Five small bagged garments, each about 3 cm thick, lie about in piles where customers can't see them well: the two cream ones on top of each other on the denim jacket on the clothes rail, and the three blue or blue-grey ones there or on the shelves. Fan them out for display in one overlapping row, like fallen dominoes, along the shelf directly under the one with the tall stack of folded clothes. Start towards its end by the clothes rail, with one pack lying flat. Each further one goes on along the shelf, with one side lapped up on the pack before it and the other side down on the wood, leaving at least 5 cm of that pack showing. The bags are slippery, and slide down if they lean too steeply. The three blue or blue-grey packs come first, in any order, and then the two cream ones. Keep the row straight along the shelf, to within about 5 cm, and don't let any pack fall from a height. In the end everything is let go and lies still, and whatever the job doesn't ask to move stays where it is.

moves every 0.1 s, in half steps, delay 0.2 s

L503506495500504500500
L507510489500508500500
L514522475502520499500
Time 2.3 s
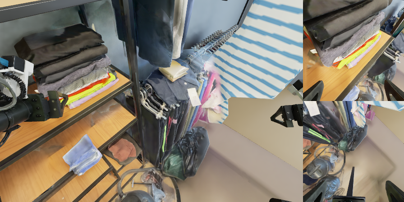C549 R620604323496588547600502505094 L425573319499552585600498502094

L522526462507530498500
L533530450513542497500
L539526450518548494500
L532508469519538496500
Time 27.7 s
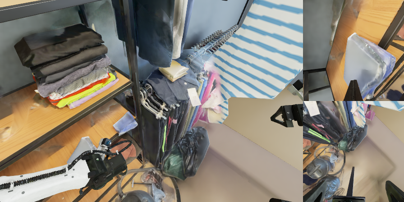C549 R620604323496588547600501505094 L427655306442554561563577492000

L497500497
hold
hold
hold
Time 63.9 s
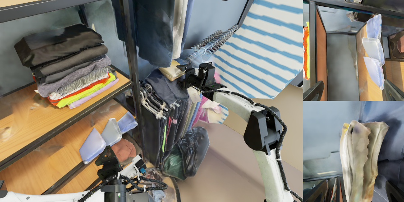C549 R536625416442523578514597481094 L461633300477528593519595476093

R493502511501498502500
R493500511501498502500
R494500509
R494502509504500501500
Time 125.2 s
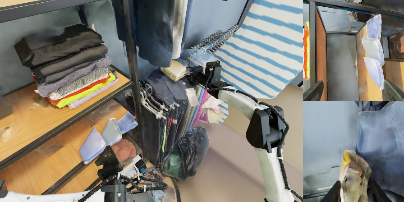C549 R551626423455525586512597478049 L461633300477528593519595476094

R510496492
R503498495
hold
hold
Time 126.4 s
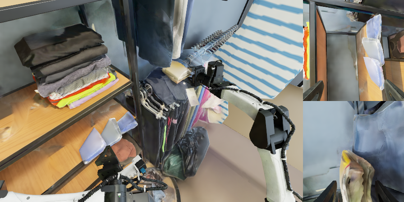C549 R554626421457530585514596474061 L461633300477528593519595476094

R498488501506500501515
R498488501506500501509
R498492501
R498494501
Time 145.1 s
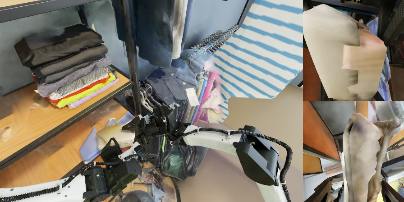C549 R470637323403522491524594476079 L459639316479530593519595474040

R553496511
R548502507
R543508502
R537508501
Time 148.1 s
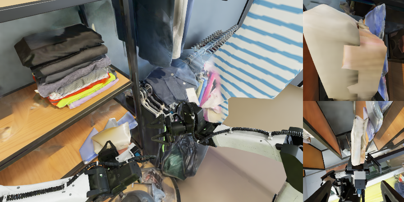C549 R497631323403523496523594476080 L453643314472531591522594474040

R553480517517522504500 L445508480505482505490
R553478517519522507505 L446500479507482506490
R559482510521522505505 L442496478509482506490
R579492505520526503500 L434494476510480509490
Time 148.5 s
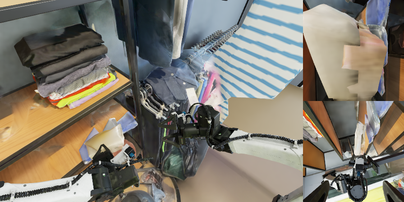C549 R508628321402521505520596481086 L447646312464532588527594477040

R557488512517522504500 L443492480508486510490
R555486511521522505500 L437486479509484513490
R560494506521524505500 L428484474511480513490
R554502505516522502500 L431486477511482515490
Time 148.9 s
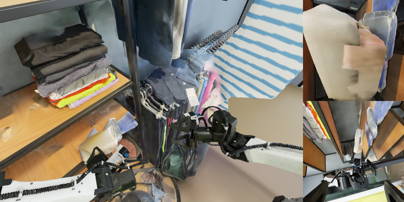C549 R519626320403519515517597485090 L441646309456529585531594483040

R543494508516520504500 L418492474511478513490
R530490513516516504500 L406498473512472511490
R521498513512514503500 L412500474507476514490
R511498515508512502500 L405514469504474517490
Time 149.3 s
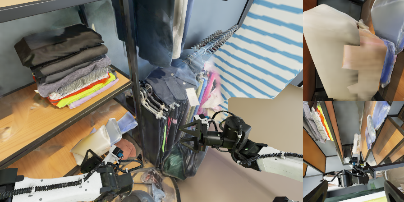C549 R527627318404518523516598490090 L434646307448525582534594493040

R502494517508510502500 L401520466504472515490
R500494516508508502500 L400526463502470517490
R500496516506508501500 L402536462504468517490
R501496515506506501500 L409542461504466517490
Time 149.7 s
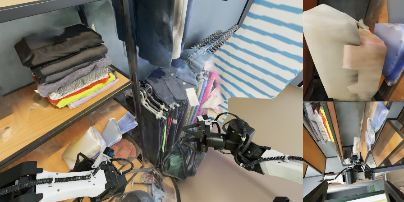C549 R530627318405517526515598491090 L423649305437520575535594504040

R499498512504506501500 L426532466500472518490
R500500510 L438532468500476516490
R498504508 L449534471499482514490
R499506504 L451538472496482516490
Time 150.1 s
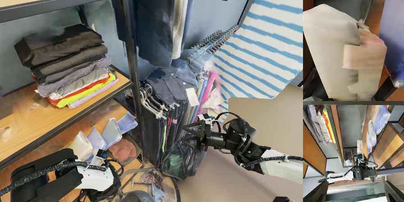C549 R530626319405515528514599494090 L414657302427514567530594514040

R498508501 L457534473495484511490
R498508501 L463524475495488511490
R498508500 L466518477493490511490
R498508500 L466514477491490512490
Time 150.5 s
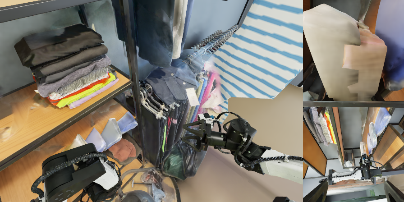C549 R530625319406514530513599495090 L412664302424510565528594518040

R498506500 L468506478489490512490
R498504500 L470506478489490512490
L470510478491490510490
L470514478492488508490
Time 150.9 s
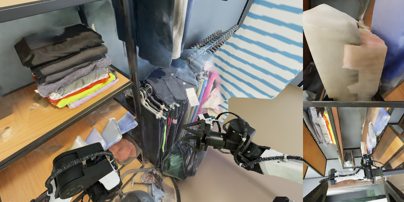C549 R530626320406515530514599494090 L411667301424509565527595518040

L472514479492488506490
L472514479496486501490
L473512477496486501490
L473510477496486499490
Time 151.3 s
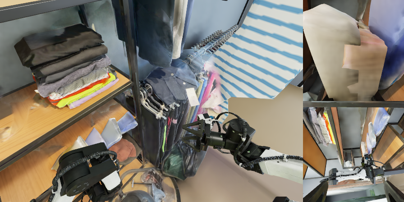C549 R530626320406515530514599494090 L411668302425507565523596516040

L473510477496486499490
L473510477496486499490
L473510477496486499540
L475508477496486499540
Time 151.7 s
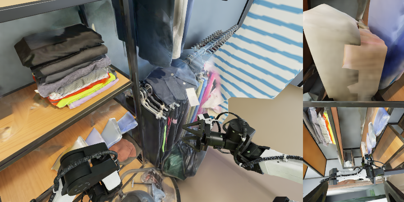C549 R530626320406515530514599494090 L411668302425507566522596515040

L478506480498488500535
L481496483492492506500
L485498486492494506500
L485498486492494506500
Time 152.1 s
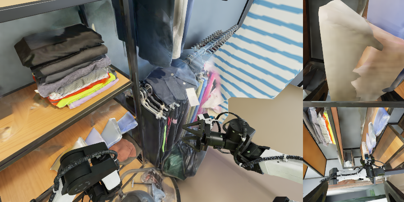C549 R530626320406515530514599494090 L410669301423509564526595518078

L485498486492494506500
L485498486492494506500
L485498486492494506500
L485498486492494506500
L485498486492494506500
L485498486492494506500
L485498486492494506500
L485498486492494506500
L485498486492494506500
L490500483492494506500
L493500478492494506500
L506502466490494506500
L517502457490492506500
L533496448489496503500
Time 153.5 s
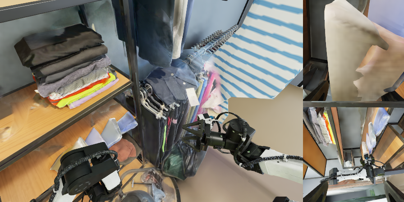C549 R530626320406515530514599494090 L410670300423509563526595519079

L542484446489500503500
L544470445487504501500
L540456446486506499500
L529442458488504491491
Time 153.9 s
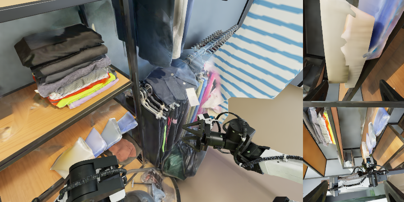C549 R530626320406515530514599494090 L416673293425515564532593517079

L521434466490500489491
L505428479497494489482
L493426486500488490487
L487424493507486487481
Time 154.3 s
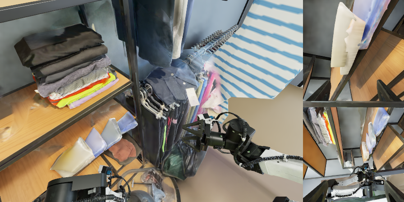C549 R530626320406515530514599494090 L424671288430529566550585515068

L486422497512484484487
L482422500514480483481
L482422500515480481487
L477424501515480481481
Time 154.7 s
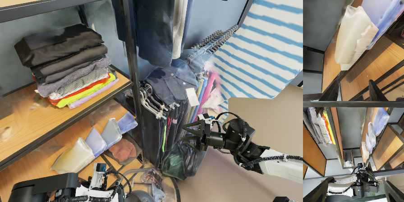C549 R530626320406515530514599494090 L425666287432539562564573524044

L473426500517480481487
L468434505519478482486
L467442508519478482492
L464450514521478482491
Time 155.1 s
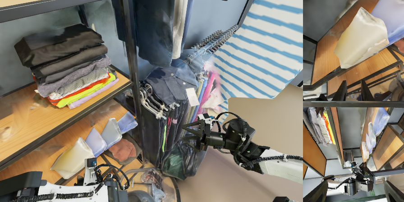C549 R530626320406515530514599494090 L424660288434548557574554540021

L465456516523480481494
L466462521527482482494
L467466527531482483500
L460474536533482481493
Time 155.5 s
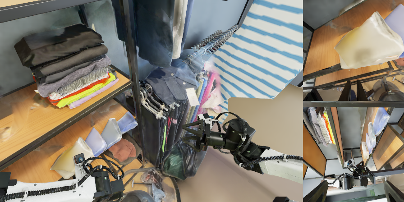C549 R530626320406515530514599494090 L420657290434554552574536557008

L456478539531484483500
L464480530525492492500
L471480528519500498500
L473480526513504505500
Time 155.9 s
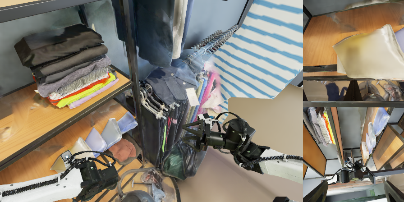C549 R530626320406515530514599494090 L415656294435558549567514573000

L469480525511502505500
L472478522508504508500
L475480519508506510500
L475480517505508512500
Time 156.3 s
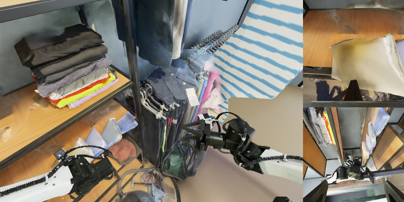C549 R530626320406515530514599494090 L412657298436559549563503578000

L474478514505506512500
L474478514505506512500
L479478511505506514500
L482478506503508515500
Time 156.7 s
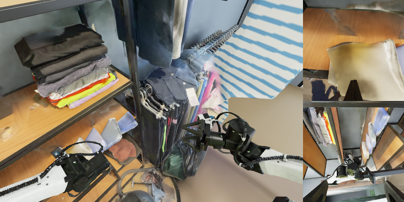C549 R530626320406515530514599494090 L410657300437560550561498579000

L487478503502508517500
L485478501500508516500
L484478498500508516500
L484478498500508516500
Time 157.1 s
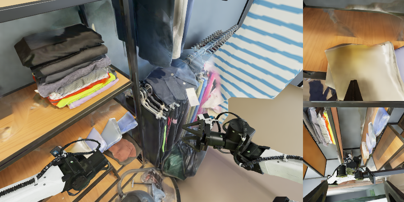C549 R530626320406515530514599494090 L410657302438560551561496579000

L484482498501506515500
L486488497499504512500
L491494496498502510500
L493496494497500505500
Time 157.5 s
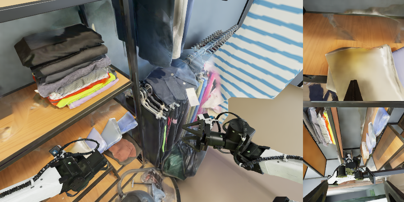C549 R530626320406515530514599494090 L409655302437557553564497577000

L495498495
L499500496
hold
hold
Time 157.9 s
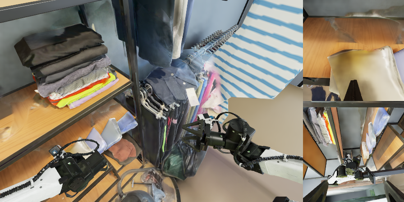C549 R530626320406515530514599494090 L408654302436555553564500577000

hold
hold
hold
L503500503
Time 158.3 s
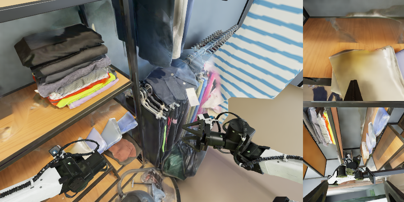C549 R530626320406515530514599494090 L408654301435555553564502577000

L503500503
L503500503
L503500503
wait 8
L499506506499498496500
L497510512498496493500
L491518529493494488500
L490524543487494485500
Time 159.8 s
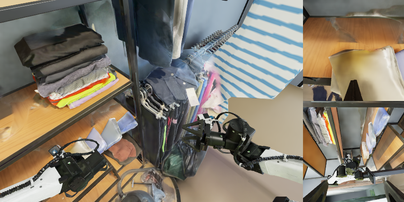C549 R530626320406515530514599494090 L407654302435556552563501578000

L492530551486498482500
L496536557488502483500
L505540547491508486500
L509540537497510489500
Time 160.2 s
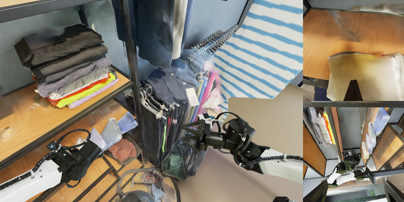C549 R530626320406515530514599494090 L403658306435563542555501583000

L514534526500510492500
L509532514501508496500
L503532503499506498500
L502530499499506498500
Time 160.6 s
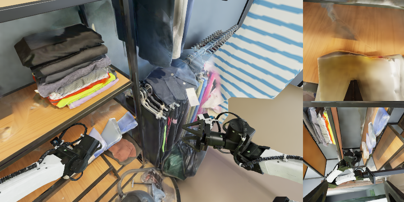C549 R530626320406515530514599494090 L403662310438567541556501583000

L496528491497506497500
L490530483497506495500
L480532472495506495500
L473534460491506494500
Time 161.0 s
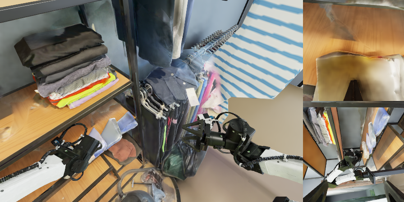C549 R530626320406515530514599494090 L402663311438566543556500583000

L470536454487508493500
L473538452485508492500
L474538453485510492500
L476538455485512494500
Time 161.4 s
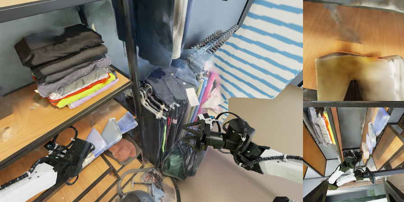C549 R530626320406515530514599494090 L397664307438565543554497584000

L476538455487512495500
L478538456487514495500
L490534467487514495500
L493534471487514495500
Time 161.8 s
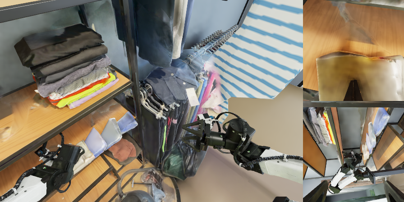C549 R530626320406515530514599494090 L391665302438567541554497584000

L492532475487514495500
L490530473489512495500
L497528479491512496500
L502526484491514496500
